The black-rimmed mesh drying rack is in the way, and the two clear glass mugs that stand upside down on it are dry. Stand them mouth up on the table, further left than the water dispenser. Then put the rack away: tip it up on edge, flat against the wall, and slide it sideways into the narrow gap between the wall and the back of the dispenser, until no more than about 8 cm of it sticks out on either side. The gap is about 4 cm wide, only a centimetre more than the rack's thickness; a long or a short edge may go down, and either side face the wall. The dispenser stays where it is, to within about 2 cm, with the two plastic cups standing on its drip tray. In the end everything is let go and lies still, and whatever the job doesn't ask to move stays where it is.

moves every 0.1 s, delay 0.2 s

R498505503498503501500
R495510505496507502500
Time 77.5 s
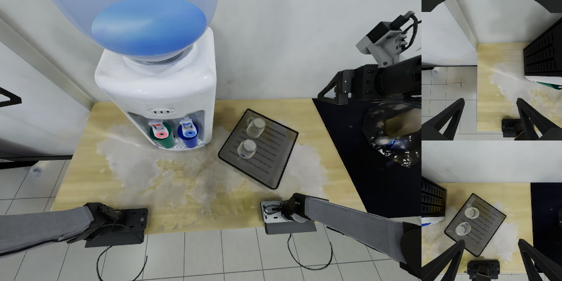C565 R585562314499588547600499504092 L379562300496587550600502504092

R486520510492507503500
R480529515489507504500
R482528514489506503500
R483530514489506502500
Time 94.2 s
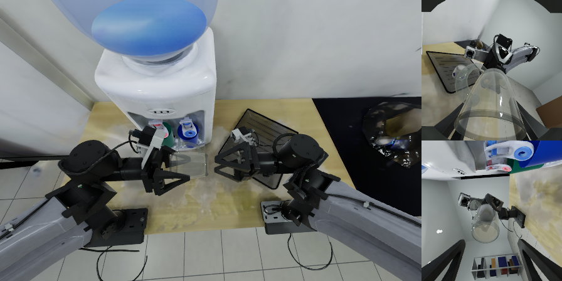C565 R506585272400506497507599492091 L488585268599508508511446416066

R518521504488506488500 L467531493487493513490
R515515507488508487500 L469526492488493514490
R511513510487509484500 L470522490487493516490
R512514514486512482500 L465522492486491518490
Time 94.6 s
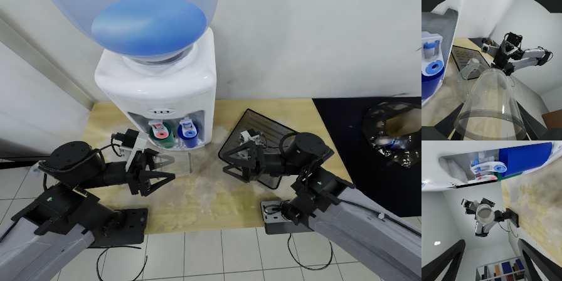C565 R512590274401515503515597482091 L478590269597518519526445421066

R514517515485514480500 L462524492486489520490
R515523515483515478500 L462527491484489520490
R516525515481516477500 L461529491483488521490
R517526514481515477500 L459531492481488521490
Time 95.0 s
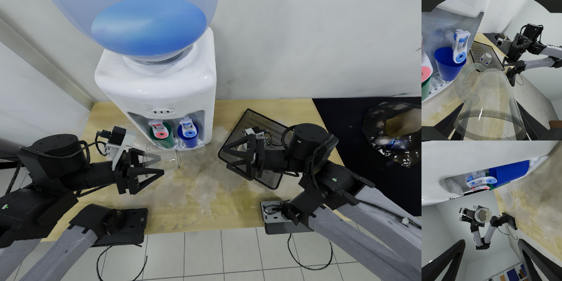C565 R514590279405529512525593471091 L467591272589534530545446429066

R518526512481515477500 L459532493479487520490
R519525510480515478500 L458530494479487519490
R520523508481515478500 L459527493479488518490
R516519503484511484500 L473520489483493512490
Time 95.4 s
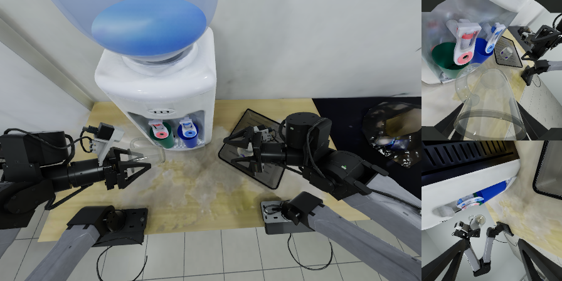C565 R517595285416550520537581454091 L454596276573555541568452445066

R516519501484511484500 L473519490483493511490
R517519501483512483500 L471519491482491511490
R515515500485510486500 L475515491484492509490
R516515501485510485500 L472515493483491509490
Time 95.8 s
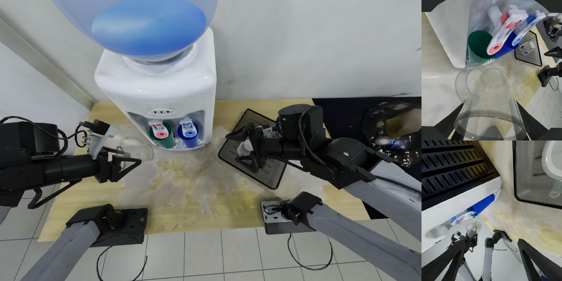C565 R520598289427565523543569441091 L442601279557571542581460458066

R519517500484511484500 L469517493481490510490
R517515499485510485500 L473515492483491508490
R519515498485510484500 L471514493482491509490
R521516498485511483500 L468514494482491509490
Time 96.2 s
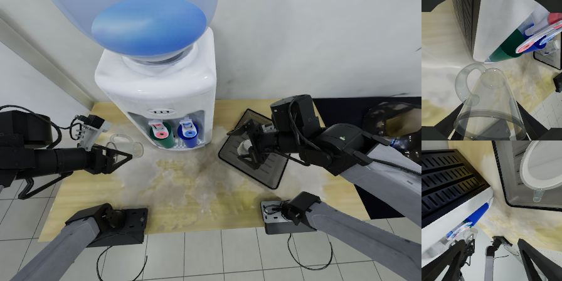C565 R523601293438575523545557431091 L431604283542582539590467471066

R520515497485510484500 L470513494482491508490
R522516496485510484500 L468514494481491509490
R524516495484511483500 L467513494480491509490
R523515496485510484500 L468512495480491508490
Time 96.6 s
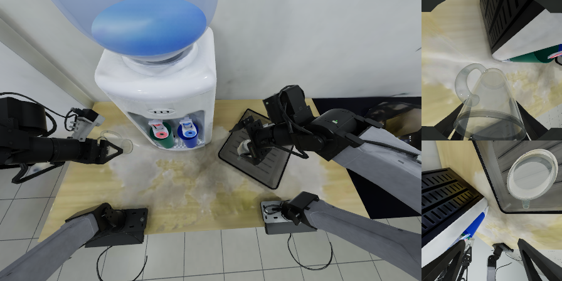C565 R526603296450584521545546423091 L420607287528590534596476483066

R525515496485511483500 L466512495479490508490
R527516494484511482500 L466512494478490508490
R528515494485511482500 L466511494478490507490
R529515494485511482500 L467511496479491506490
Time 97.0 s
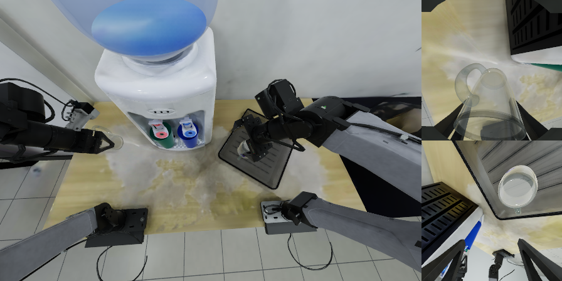C565 R529606298463591517544533416091 L409609294515596525599487491066

R531515494485511482500 L469509498481491505490
R531514494485511482500 L470509500482491504490
R528512492486509485500 L478508493484492502490
R528512491486509485500 L481514493485492502490
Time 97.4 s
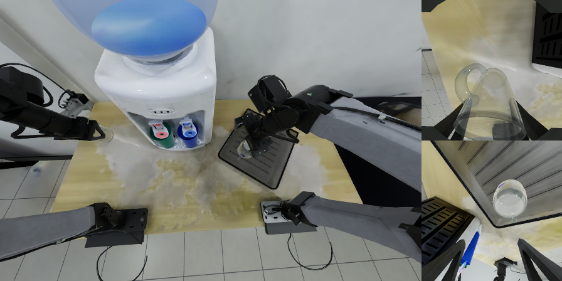C565 R533609301476596513541522411091 L396610303503598518600497497066

R529512492486509485500 L482520494486493501490
R529512493486509485500 L481524498487493501490
R526511491487508487500 L487529491487493499490
R524508488488506489500 L493529484488494498490
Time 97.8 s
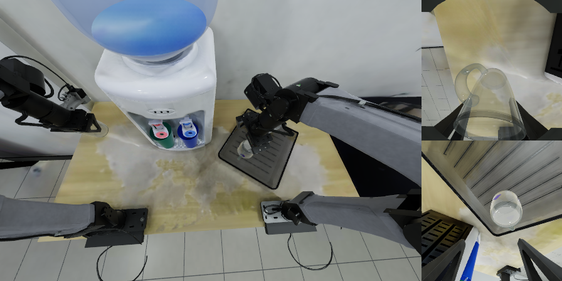C565 R537612304486599509537513408091 L389612309498599514600502500066

R521506486489505490500 L499527478488495497490
R519505486489505491500 L502527475488495497490
R518505485489505492500 L504528472487495496490
R517505485490504493500 L506529468486495495490
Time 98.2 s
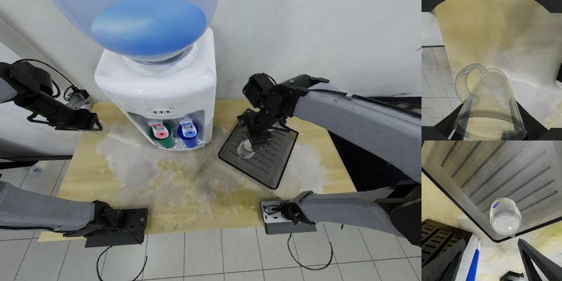C565 R539613305492599506534509407091 L385617312496599513600504501066

R517504484490504493500 L507528467485495495490
R517504484490504494500 L507527467485495495490
R516504484490504494500 L507526466485495494490
R516504483490504494500 L508526466485495494490
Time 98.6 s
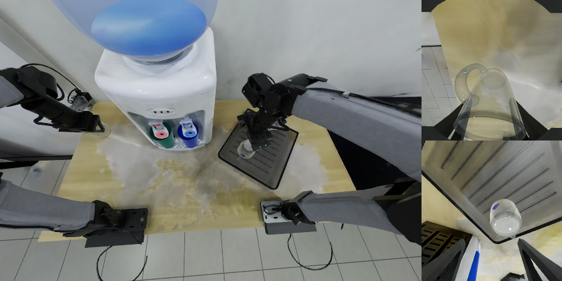C565 R539614306493600506534508406091 L385620312495599512600504502066

R513503484491503494500 L508524466485495494490
R510501486493502495500 L508521467486496495490
R508500489495501497500 L508519467486496495490
R506500492496500498500 L508518467486496495490
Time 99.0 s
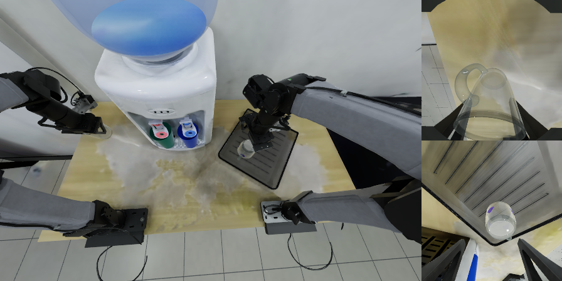C565 R542614304496600501531503405091 L385623312496599510600504502066

R503500495 L508517467486495495490
R501500497 L508517467486495495490
L506514471488496495490
L505509477490497496490
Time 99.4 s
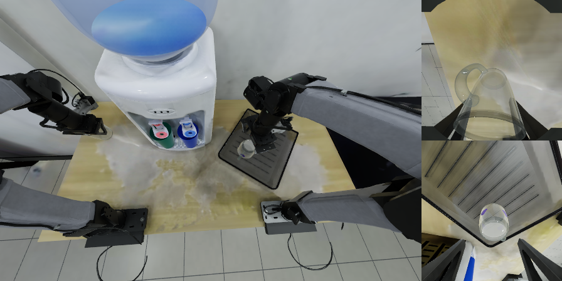C565 R544614302499600497530498405091 L386624310496600509600504503066

L505504483493498497490
L505501489495500498490
L505500492497500498490
L503500496
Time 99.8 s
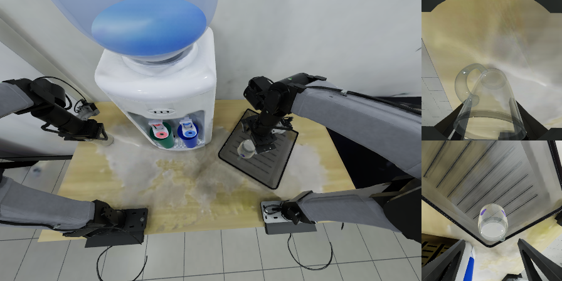C565 R544614302499600497530497405091 L386627305499600501600501506066

L502500498
hold
hold
hold
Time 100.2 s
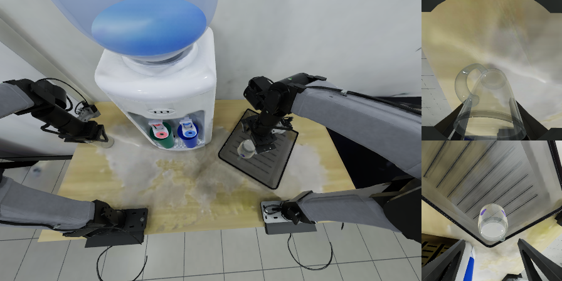C565 R544614302499600497530497405091 L387627304500600499600500506066

R495507507504500502500 L500502501
R491513513506500503500 L500505502
R492527509505500503500 L500506502
R496540502 L499506503
R501544495499500499500 L498505504501500501526
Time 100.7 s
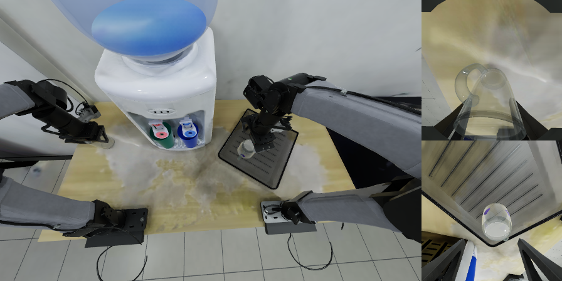C565 R543615303498600499530500405091 L387628303500600498600500506066

R501540496499500499500 L498503506502501501526
R500529498 L497503507502501501520
R500523497500500500500 L498503507
R500515498 L500499502500500500500
